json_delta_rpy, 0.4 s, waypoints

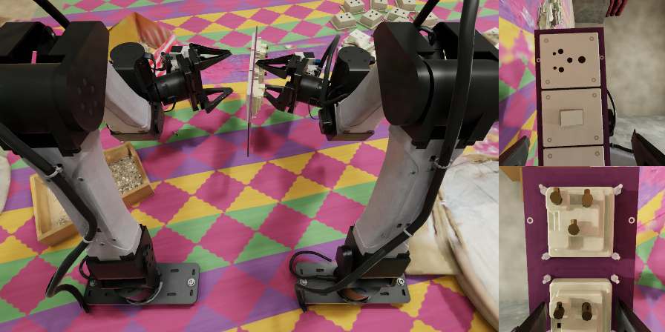R 394 -31 155, 40 91 -2, -6 1 -100, 57. L 387 46 166, 41 -91 -1, 2 0 100, 88. Camera -86 1 565, 52 -1 -85, 0 -100 1

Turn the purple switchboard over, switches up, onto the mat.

{"right": {"position": {"x": -1.8, "y": 0.9, "z": 8.8}, "rotation": {"roll": -0.5, "pitch": -2.4, "yaw": 1.0}, "grip": 0.39}, "left": {"position": {"x": -1.4, "y": -25.1, "z": -9.2}, "rotation": {"roll": 0.5, "pitch": 1.1, "yaw": 0.0}, "grip": 0.95}}
